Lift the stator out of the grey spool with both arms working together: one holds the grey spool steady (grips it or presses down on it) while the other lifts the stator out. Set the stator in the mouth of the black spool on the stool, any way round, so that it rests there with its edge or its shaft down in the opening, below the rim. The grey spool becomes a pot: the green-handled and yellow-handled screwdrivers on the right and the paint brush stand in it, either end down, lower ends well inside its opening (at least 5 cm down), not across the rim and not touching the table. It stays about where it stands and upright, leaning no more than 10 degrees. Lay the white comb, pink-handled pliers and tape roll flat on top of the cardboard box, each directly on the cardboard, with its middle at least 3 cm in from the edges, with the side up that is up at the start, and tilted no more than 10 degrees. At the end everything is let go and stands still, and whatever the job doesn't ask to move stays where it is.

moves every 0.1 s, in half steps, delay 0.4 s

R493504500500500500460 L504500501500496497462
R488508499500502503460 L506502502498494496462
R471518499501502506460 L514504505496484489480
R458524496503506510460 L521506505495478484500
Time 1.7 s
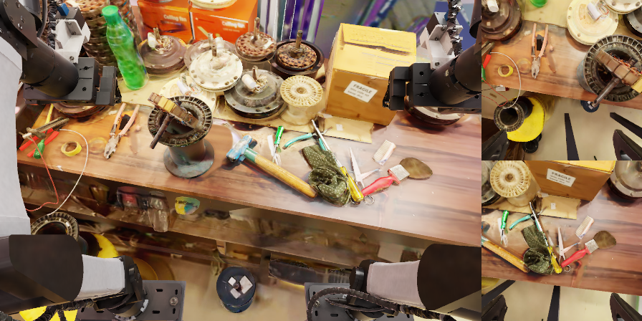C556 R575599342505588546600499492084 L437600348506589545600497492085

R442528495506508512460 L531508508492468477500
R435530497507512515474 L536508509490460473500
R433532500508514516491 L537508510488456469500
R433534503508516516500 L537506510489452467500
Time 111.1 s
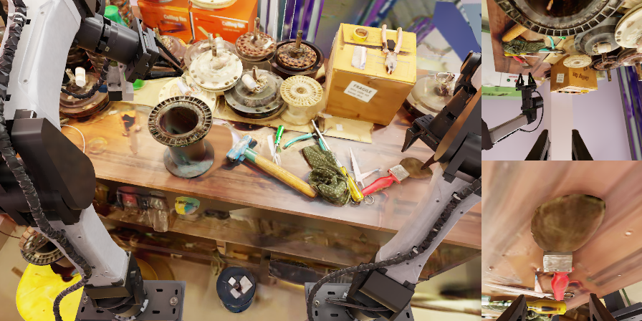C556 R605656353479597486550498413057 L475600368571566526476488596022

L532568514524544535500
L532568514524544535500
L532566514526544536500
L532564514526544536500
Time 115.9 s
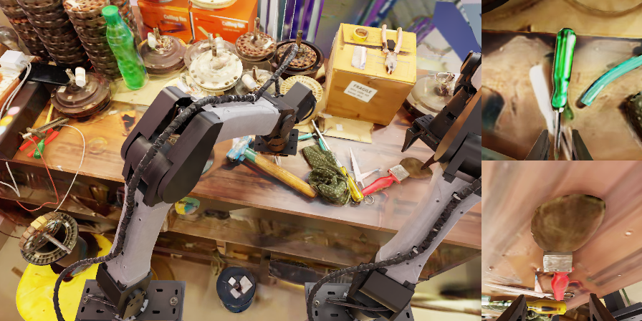C556 R605656353479597486550498413057 L526669368516593533597491478022

L496524505504504511500
L496524505504504511500
L496524505504504511500
L496524505504504511500
L496524505504504511500
L496522505504502511500
L498514503504502508500
L499504502
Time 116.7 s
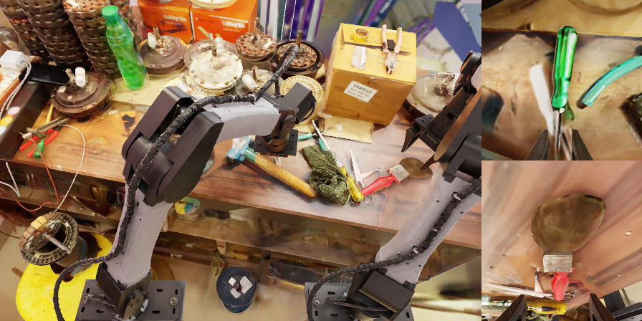C556 R605656353479597486550498413057 L526670369515593534597492478022

L499504502
hold
L497504500
L497504500
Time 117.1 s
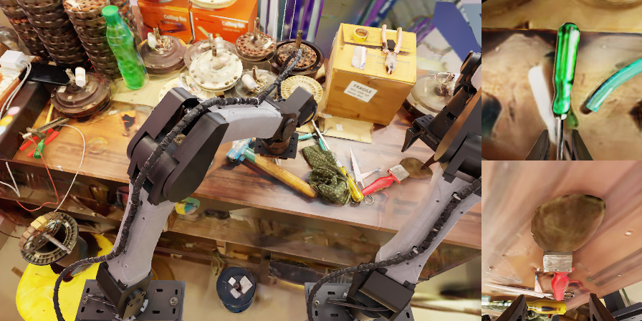C556 R605656353479597486550498413057 L526672369513593535597495477022

L498504499500500503479
L498504499500500503479
L498504499500500503493
L498504499
L498504499
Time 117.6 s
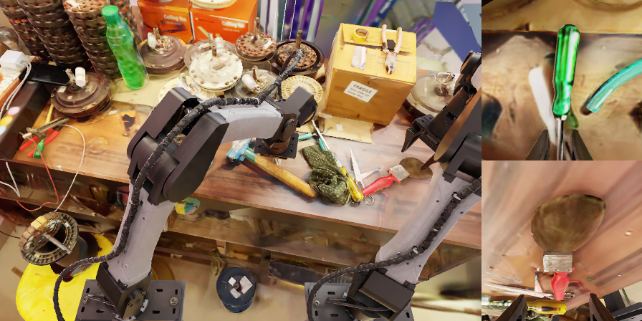C556 R605656353479597486550498413057 L526672369512593535597496477008

L498504499
L498504499
L498504499
L498504499499496502497
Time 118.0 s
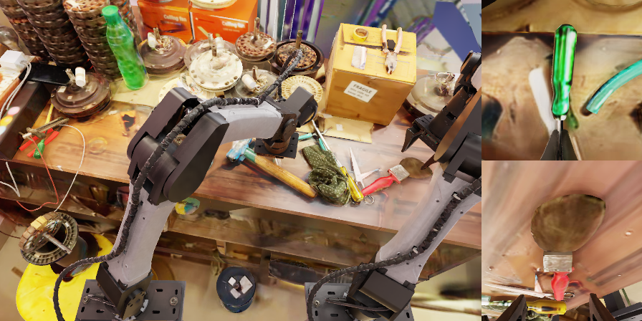C556 R605656353479597486550498413057 L526672369512593536597496477004

L498502499499492502497
L500502500497482500497
L502500501497474500497
L503500500497462500497
L503498500498454499497
L501498498497446498497
L500498497497444498497
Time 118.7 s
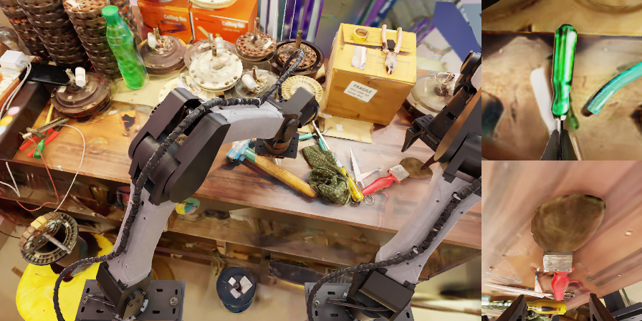C556 R605656353479597486550498413057 L526672370509593536598497483004

L497500498497442498497
L495502496498442499497
L491504496497446500497
L489504494497450500497
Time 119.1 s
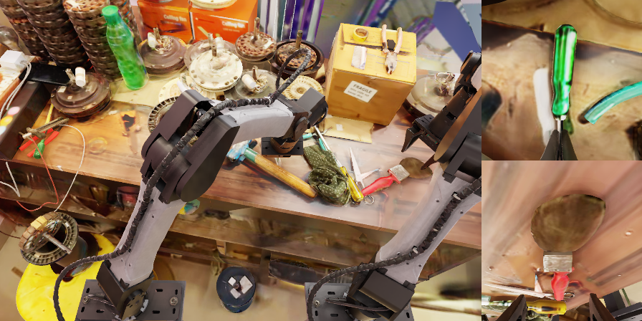C556 R605656353479597486550498413057 L528672371502593537600496505005

L488506493496460502497
L489506492496468502497
L487506491496478502497
L487506491498486503497
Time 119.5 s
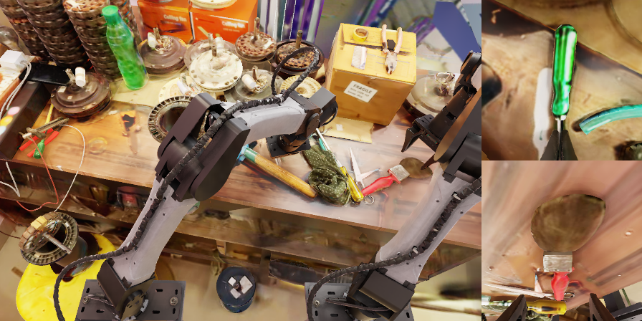C556 R605656353479597486550498413057 L530672372495593537597495525005

L487506491496490505497
L487506491496492505497
L487506491496494505497
L489506492496496505497
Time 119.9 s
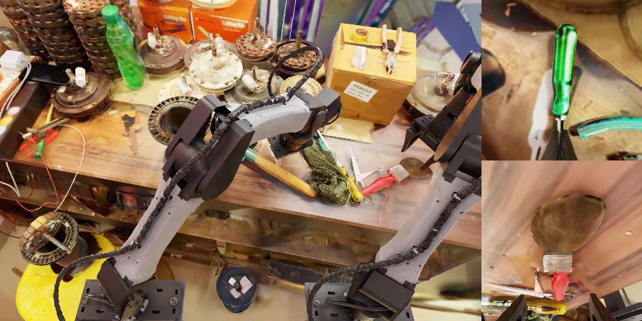C556 R605656353479597486550498413057 L530671372492592537593493535004

L489506492496496505497
L487506491496496505497
L489506492496496505497
L489506492496496505497
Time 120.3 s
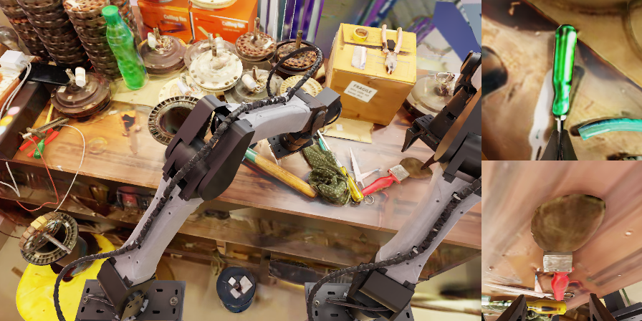C556 R605656353479597486550498413057 L530671372492592537593493537005

L487506491496496505497
L489506492496496505497
L489506492496496505497
L489506492496496505497
L489506492496496505497
L489506492496496505497
L489506492495496504497
L489506492495498504497
L490506493495498504497
L490506493496500505497
L492506494496500505497
L492506494
L492504494
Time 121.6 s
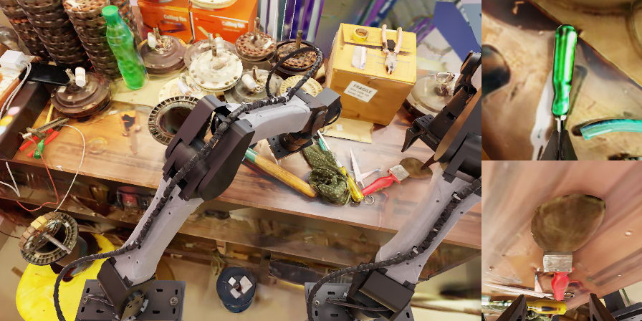C556 R605656353479597486550498413057 L529671372491592537592494538005

L492506494495500504516
L494506495495500504516
L494504495496500502512
L496504495
L496504495
L496506495
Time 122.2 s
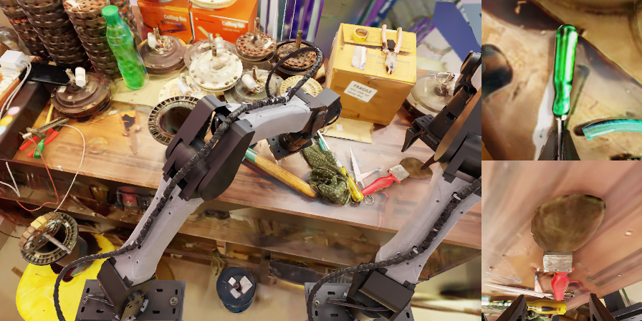C556 R605656353479597486550498413057 L529672372490593537592495538019

L498504493
L499502492498500503500
L504502488502500504500
L508500486506500505500
L511500486506498505500
L509500487509498504500
L508500489512498504500
L506502492512498504500
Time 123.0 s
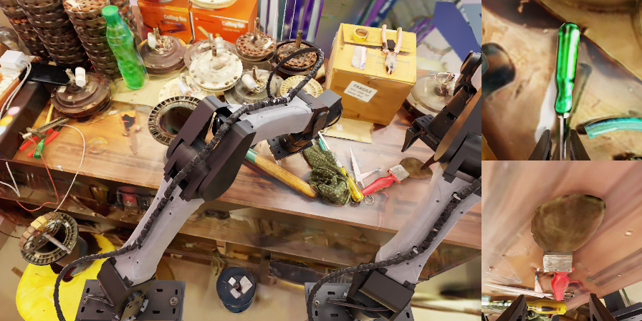C556 R605656353479597486550498413057 L530672370488592538593496537019

L506502492510498503500
L506504492506498499500
L505504494
L506504495
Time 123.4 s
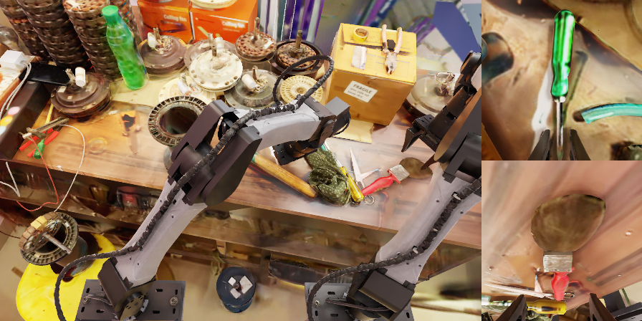C556 R605656353479597486550498413057 L531672369485589543593498537019

L506504495
L505504494
L506504495
L506504495
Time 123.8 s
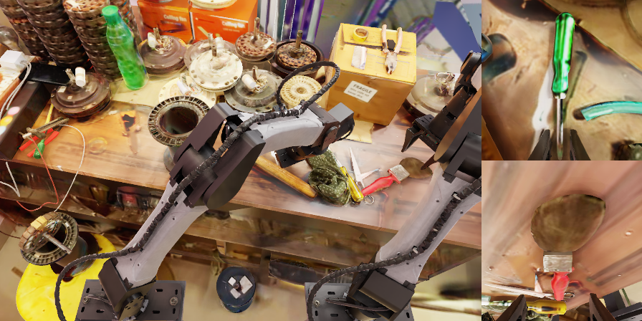C556 R605656353479597486550498413057 L531672368483587546593498538019

L506504495
L505504494
L506504495
L506504495
L506504495
L506504495
L506504495
L505504494
L504504495498500496482
L505504494498500496482
L506504495496500495494
L506504495496502495500
L506504495496502495500
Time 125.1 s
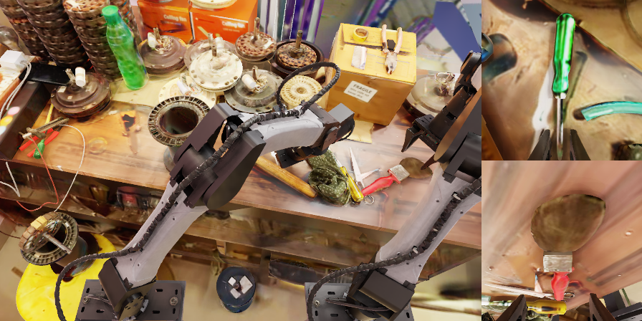C556 R605656353479597486550498413057 L530672368482587547592498538006

L506504495496502495500
L506504495496502495497
L506504495496502495497
L506504495495502496497
L506504495495502496497
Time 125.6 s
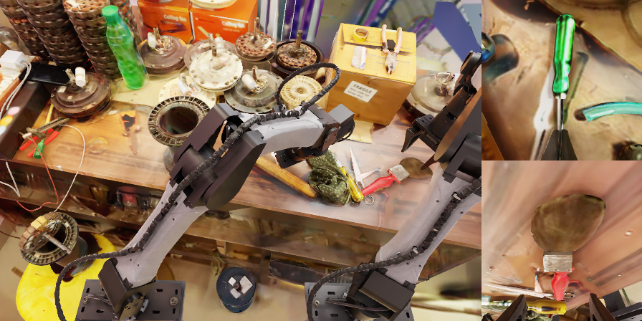C556 R605656353479597486550498413057 L530672368482587547592498538004

L506504495496502495497
L506504495496502495497
L506504495496502495497
L506504495495502496497
L508498493495502496497
L509492492495502496497
L511470486496502495497
L513448479495500494497
L507412473494496491497
L502378474493492485497
L483348485496484475497
L468324496498476466497
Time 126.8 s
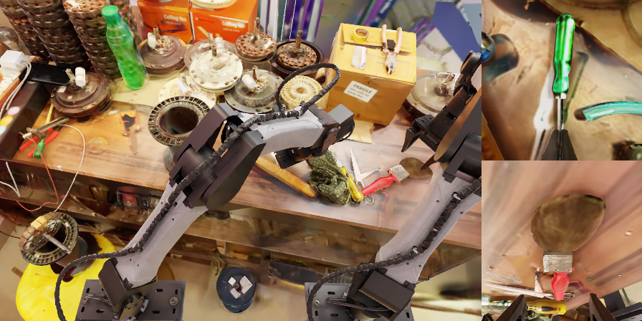C556 R605656353479597486550498413057 L531671367482587546592498538004

L472356501501482471497
L458368509498476469497
L447382508495472466497
L440378508491466461497
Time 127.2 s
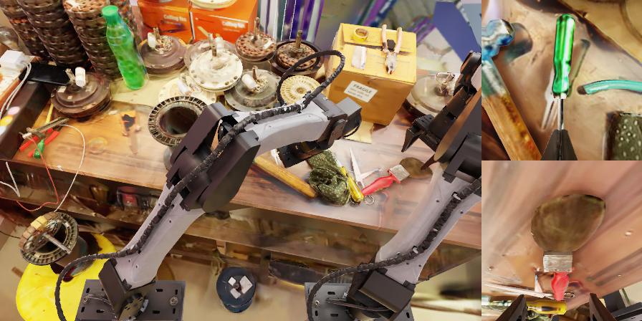C556 R605656353479597486550498413057 L531659362487591540590495542004

L437362508493464455497
L438356507496464452497
L442358502494464451497
L443366500494466451497
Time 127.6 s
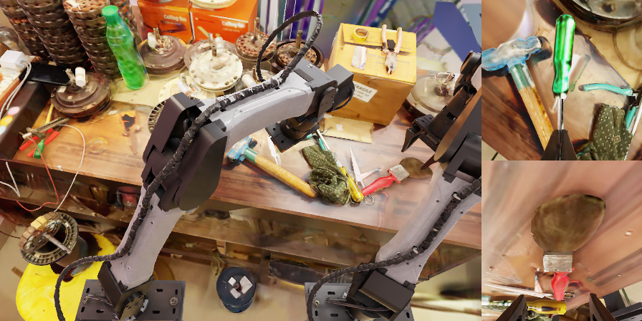C556 R605656353479597486550498413057 L524646363494594534583486555004

L444370498493466452497
L442378495490466453497
L440380493490468453497
L440392491490468453497
